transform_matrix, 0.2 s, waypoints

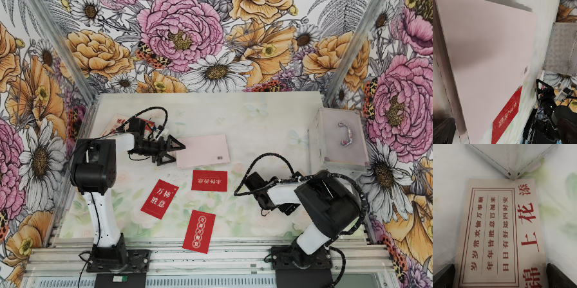R 235 -301 13, 43 -61 -66, -82 -57 0, 90. L 396 131 57, 8 -86 -50, 7 -49 87, 94. Camera -150 -13 966, 54 -1 -84, -2 -100 0
right matrix: 0.377 -0.822 0.427 0.235 -0.548 -0.570 -0.613 -0.301 0.747 -0.002 -0.665 0.013; gripper: 0.090
left matrix: 0.995 0.065 0.080 0.396 0.102 -0.492 -0.865 0.131 -0.017 0.868 -0.496 0.057; gripper: 0.094

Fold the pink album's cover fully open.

right matrix: 0.385 -0.825 0.414 0.234 -0.587 -0.565 -0.580 -0.295 0.713 -0.020 -0.701 0.007; gripper: 0.086
left matrix: 0.994 0.069 0.085 0.399 0.108 -0.505 -0.856 0.117 -0.016 0.860 -0.510 0.058; gripper: 0.095
